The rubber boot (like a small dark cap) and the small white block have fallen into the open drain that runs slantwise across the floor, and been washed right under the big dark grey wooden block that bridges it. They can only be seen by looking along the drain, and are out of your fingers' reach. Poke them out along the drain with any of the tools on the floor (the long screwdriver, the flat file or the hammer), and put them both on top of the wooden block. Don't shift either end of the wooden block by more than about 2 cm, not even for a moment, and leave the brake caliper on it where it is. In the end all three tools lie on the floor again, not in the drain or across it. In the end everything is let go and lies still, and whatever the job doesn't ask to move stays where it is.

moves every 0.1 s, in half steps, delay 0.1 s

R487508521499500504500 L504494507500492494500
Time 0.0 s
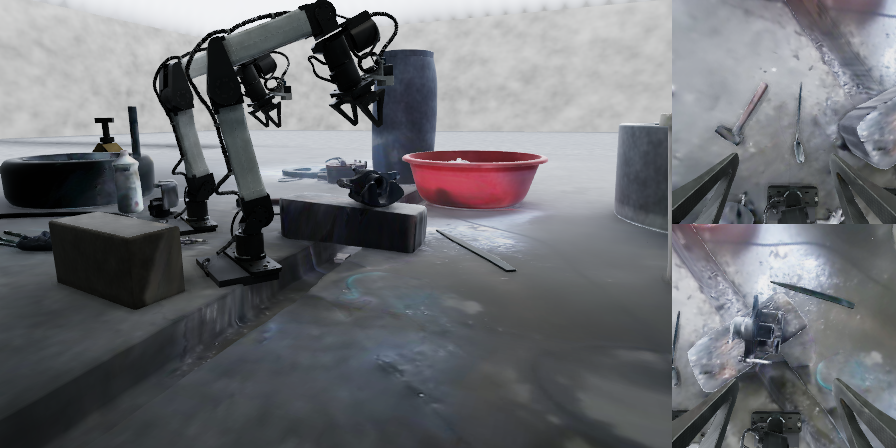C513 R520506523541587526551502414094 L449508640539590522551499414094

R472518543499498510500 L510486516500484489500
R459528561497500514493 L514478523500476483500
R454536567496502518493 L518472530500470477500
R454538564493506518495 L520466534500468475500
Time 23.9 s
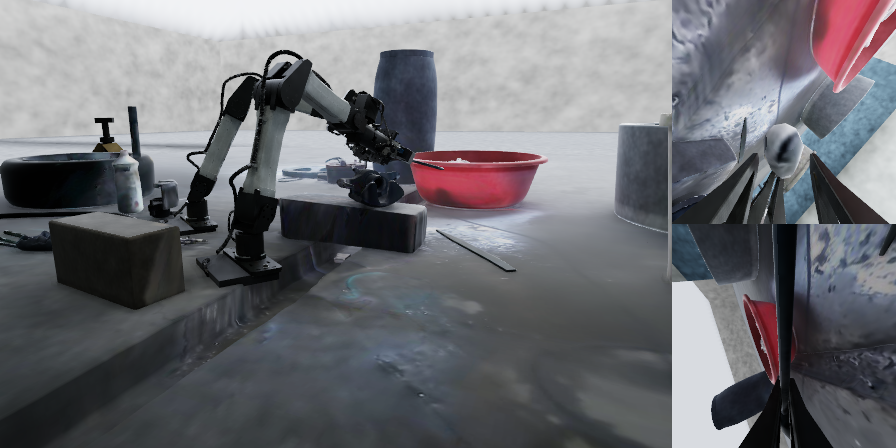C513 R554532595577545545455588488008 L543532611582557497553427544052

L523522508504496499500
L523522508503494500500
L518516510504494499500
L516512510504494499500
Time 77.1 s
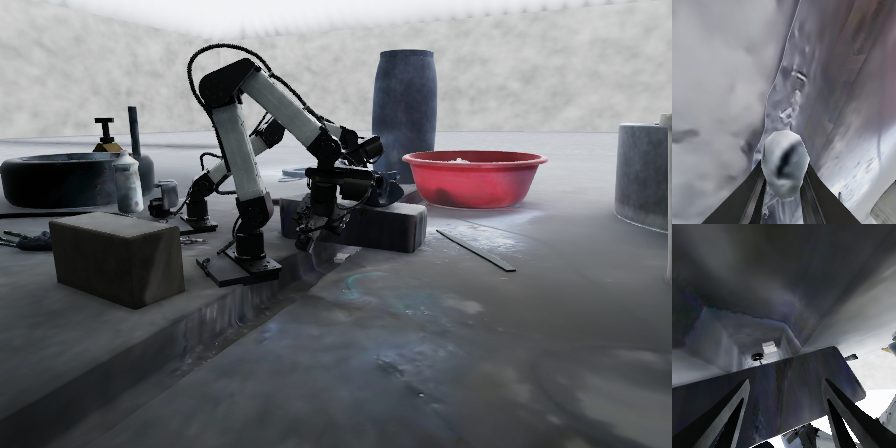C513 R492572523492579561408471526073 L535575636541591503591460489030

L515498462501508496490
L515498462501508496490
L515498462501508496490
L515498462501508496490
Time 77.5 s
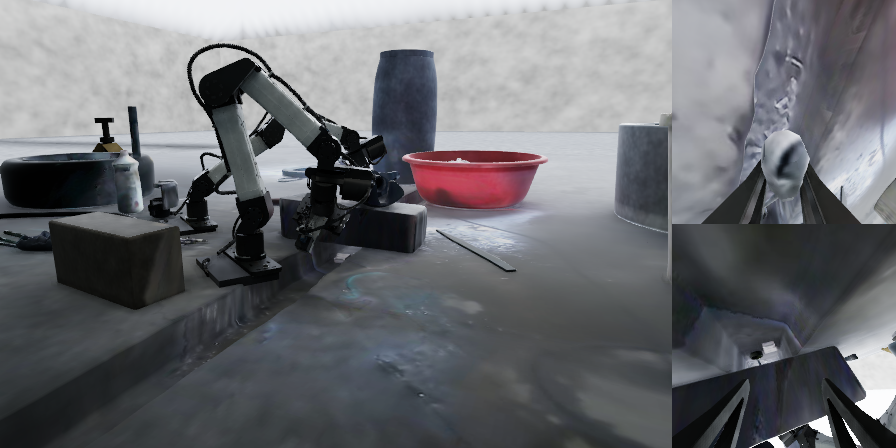C513 R492572523492579561408471526073 L537575630541591502590460485030

L515496462501508496490
L514498460501508496490
L514496460501508496490
L514498460501508496490
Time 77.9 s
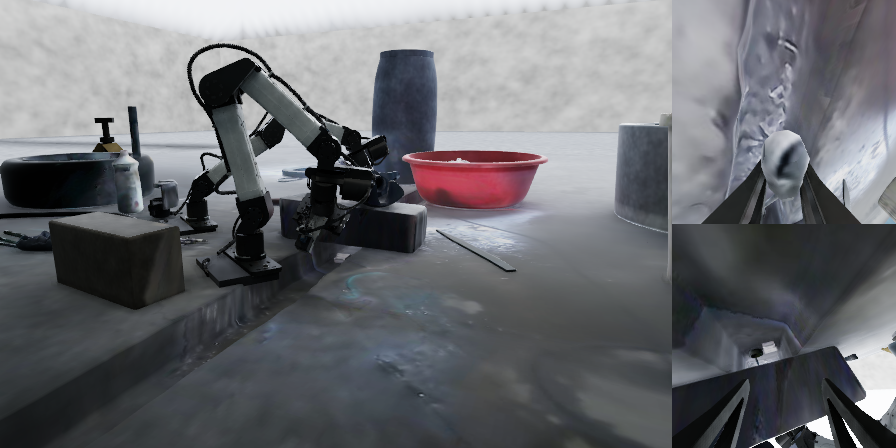C513 R492572523492579561408471526073 L538575625541591500590460482030

L511498472501506496490
L511498475501506496490
L511498477
L511496477
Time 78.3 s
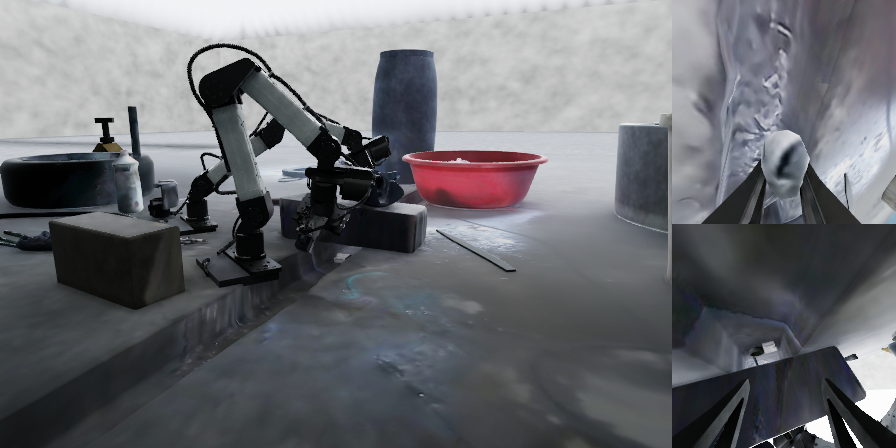C513 R492572523492579561408471526073 L539575621541591499589460479030

L510496479
L510498479500504497490
L510496479500506497490
L510496479501506496490
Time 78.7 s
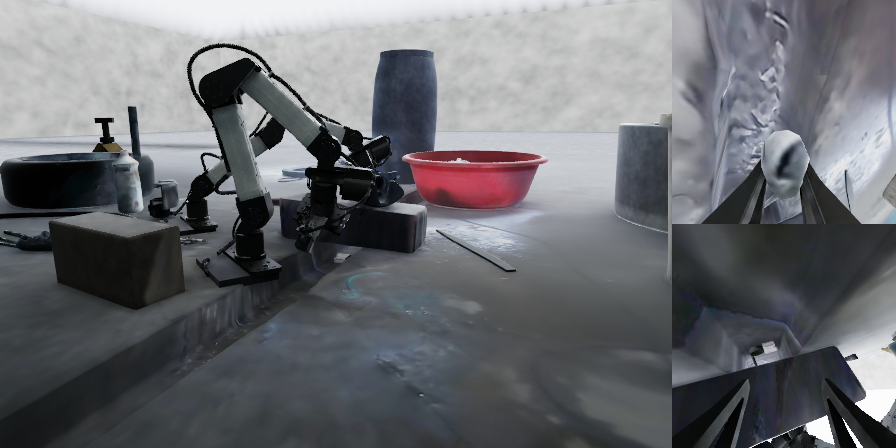C513 R492572523492579561408471526073 L539575619541591498589460478030

L508496477501506496490
L508498480
L508498486
L507498490
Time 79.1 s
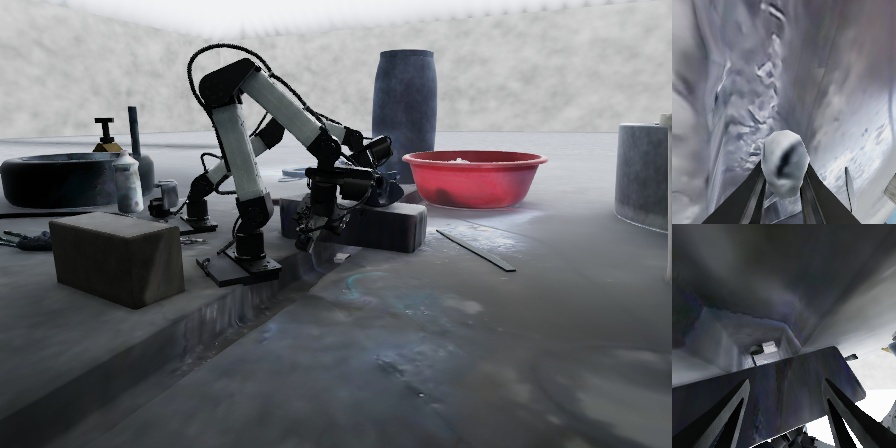C513 R492572523492579561408471526073 L540575617541591498588459477030

L506498494
L506498494
L506498494
L506498494
L506498494
L503500497
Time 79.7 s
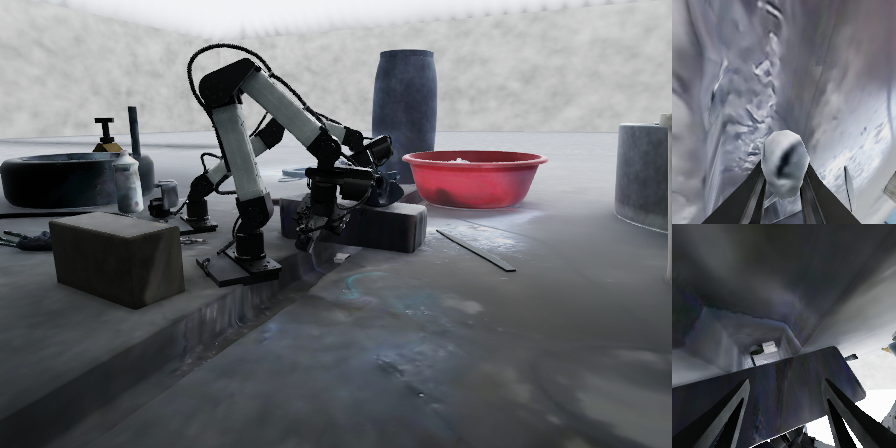C513 R492572523492579561408471526073 L540575616542591498588459477030

hold
hold
L501494501
L501494501
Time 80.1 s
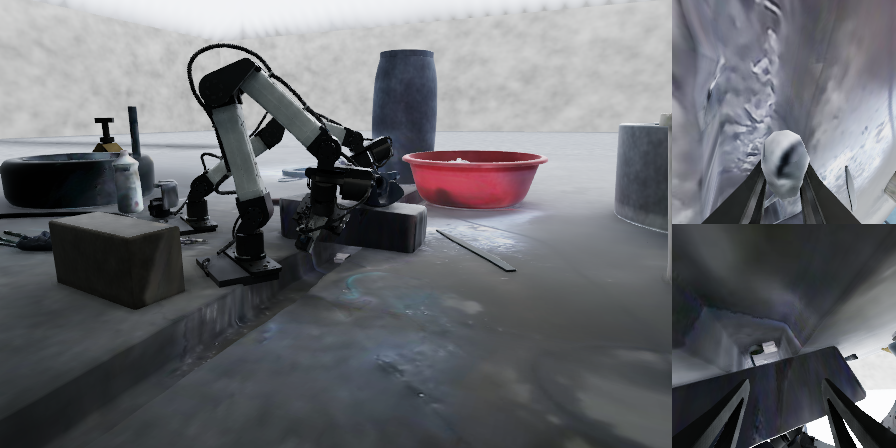C513 R492572523492579561408471526073 L540576615542591498588458476030

L501494501
L501494501
L501494501
L501494501
L501494513500500500490
L500494525499498501490
L503492537
L504490547499498499490
L500500554
L490518550496496507490
L490522538496498507490
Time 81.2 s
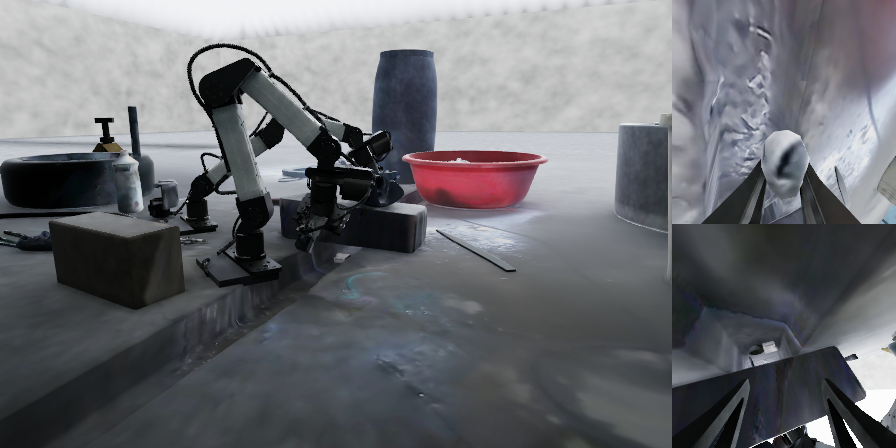C513 R492572523492579561408471526073 L542571621546589500586455476030

L489530525494502509490
L486538517493502510490
L486538517493502510490
L485538518494502511490
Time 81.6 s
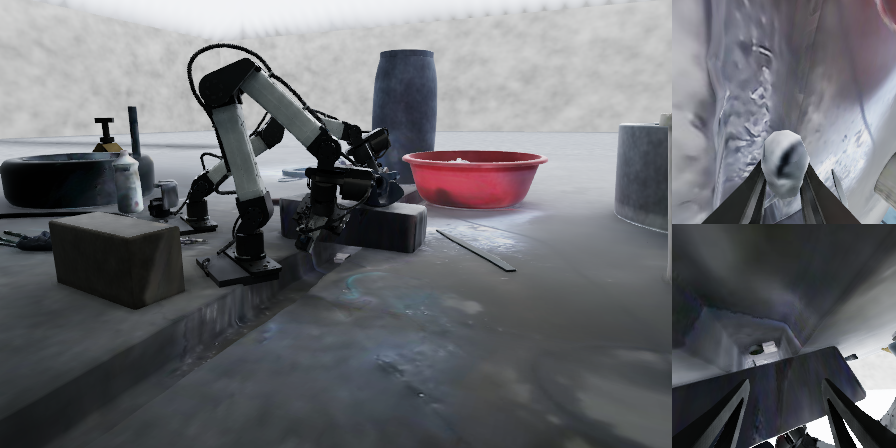C513 R492572523492579561408471526073 L542569625548588500585454475030

L485540518493502513490
L483542517493500513490
L486542511493500513490
L484544507493500513490
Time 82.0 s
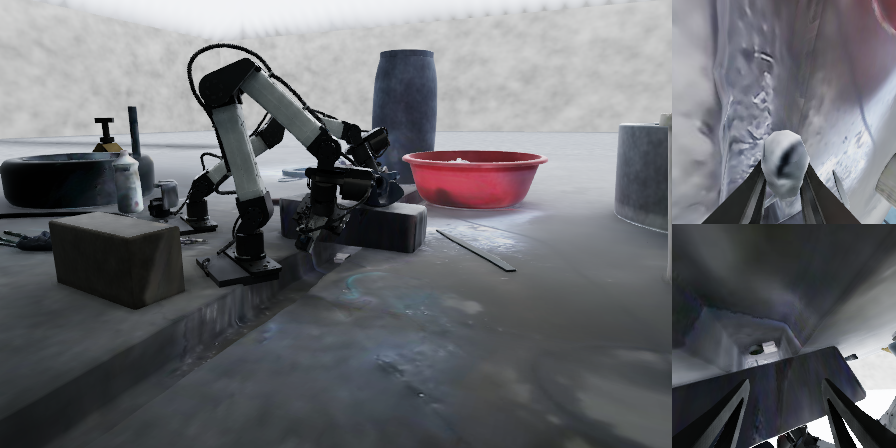C513 R492572523492579561408471526073 L542569628548588501585454474030

L487544504492498511490
L487544504492498511490
L487544504492498511490
L487544504492498511490
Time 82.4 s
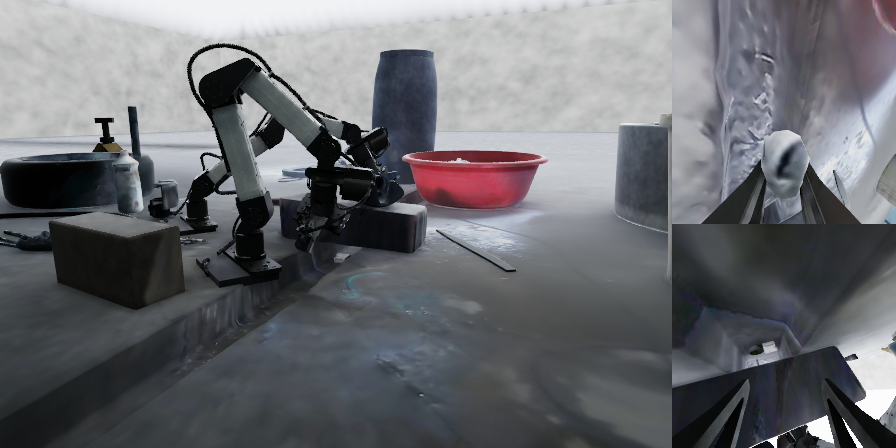C513 R492572523492579561408471526073 L542569628548588500585454474030

L487540504493498510490
L490526501494498509490
L496508499
L500496497
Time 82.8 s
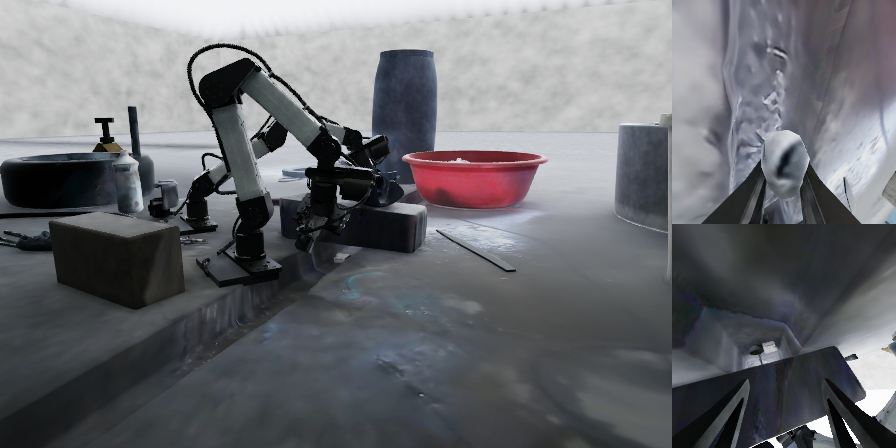C513 R492572523492579561408471526073 L540575629543590498587458476030

L503494497
L500496497
L500496497
L501496499
L501496499
L501496499
L501496499
L501496499
L501496499
L503500492
L503502486499500501490
L501506482
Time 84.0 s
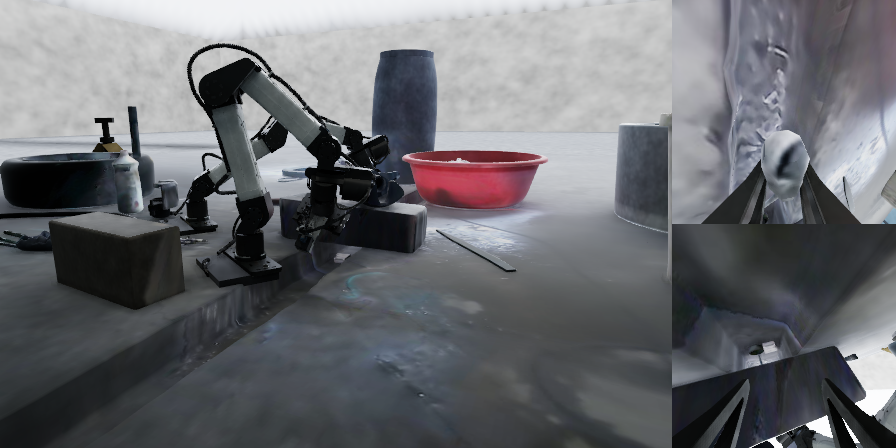C513 R492572523492579561408471526073 L540575629543590497588458477030

L500510477497502503490
L498516470
L497518466496504504490
L494522466497502506490
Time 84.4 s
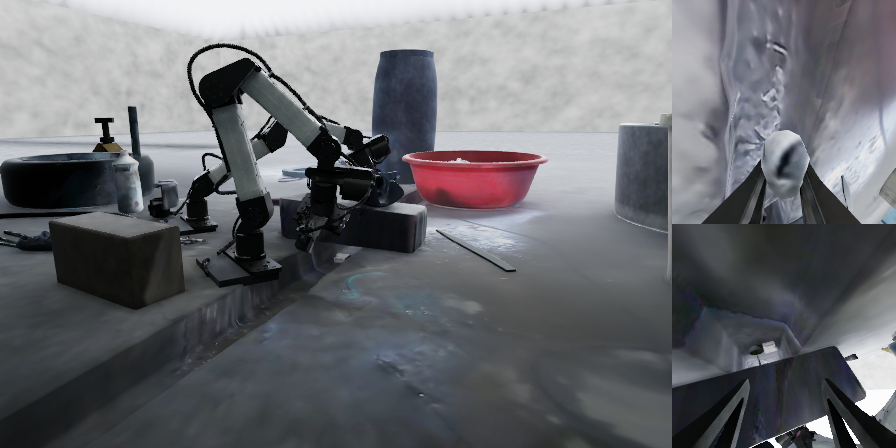C513 R492572523492579561408471526073 L540574627543590497588458477030

L491524466496502507490
L489526469496502507490
L486528469496502507490
L484530468496502510490
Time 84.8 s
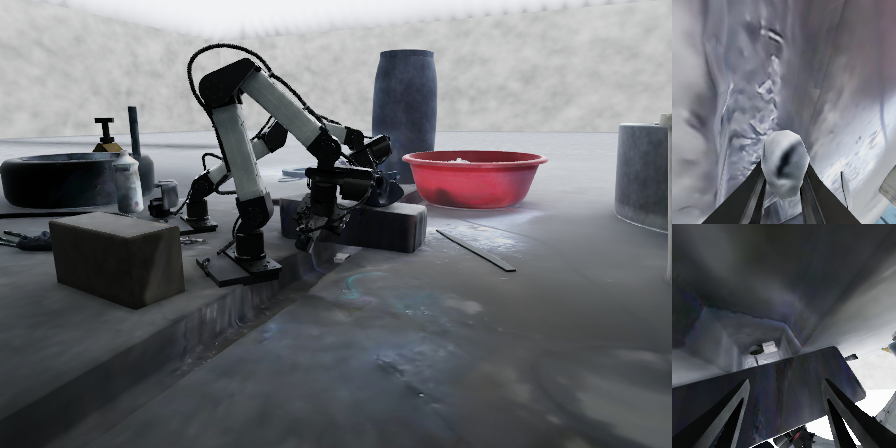C513 R492572523492579561408471526073 L540575623542591495588459477030

L487526468496502507490
L491520466497504506490
L489522466496504507490
L487522468496504507490
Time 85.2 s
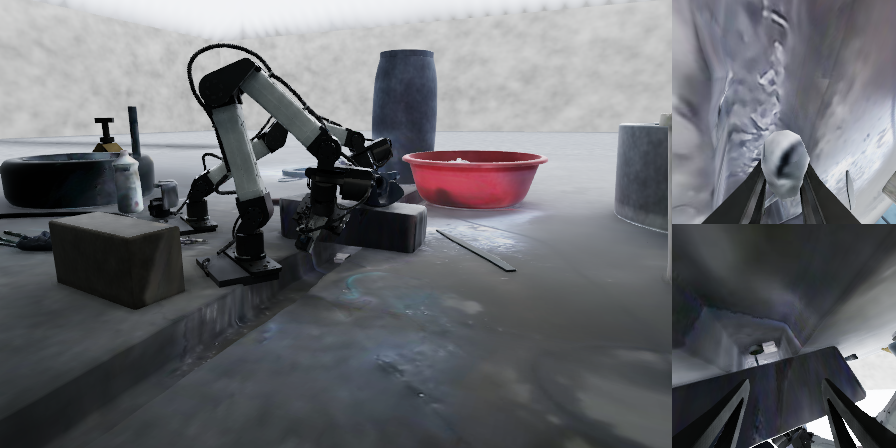C513 R492572523492579561408471526073 L540577620540591494588460477030

L484526468496504507490
L481528465494502509490
L483526463494504509490
L489518463497504506490
